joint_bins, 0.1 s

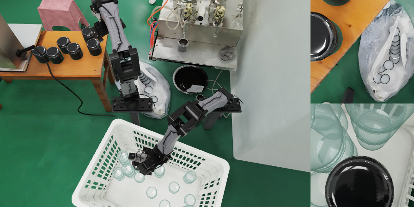R joints 129 151 84 0 23 42, -259 181 144, 8 50 -86, 99 -14 2, 86. L joints 19 74 91 -87 -5 -19, 228 326 589, 27 19 -94, 63 -78 2, 91. Camera -492 109 1302, 46 0 -89, 0 -100 0

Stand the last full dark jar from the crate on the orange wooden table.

128 128 128 129 128 128 240 108 124 120 133 131 140 255
